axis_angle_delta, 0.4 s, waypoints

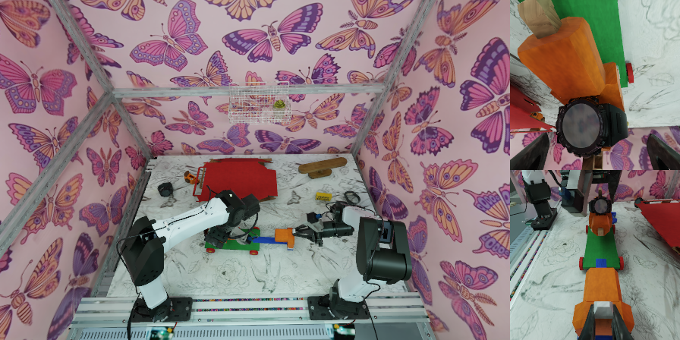R 229 -175 125, 5 95 -31, 100 -6 -1, 15. L 237 116 138, 21 38 -90, -92 38 -5, 92. Camera -107 -27 906, 63 0 -77, -1 -100 -1

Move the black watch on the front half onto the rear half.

right position: 0.0 0.0 0.0; gripper: 1.4
left position: 0.6 0.7 -1.5; rotation: -0.34 -0.93 0.15 0.2; gripper: 9.2
